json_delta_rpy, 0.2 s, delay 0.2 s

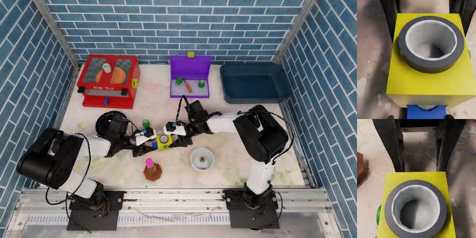R 244 19 40, -18 81 -56, 98 21 0, 50. L 232 98 22, 19 -79 -58, -97 -23 0, 42. Camera -118 -8 833, 51 -1 -86, -1 -100 1

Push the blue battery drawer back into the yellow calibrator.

{"right": {"grip": 0.07}, "left": {"position": {"x": -1.3, "y": 5.2, "z": -0.4}, "grip": 0.45}}
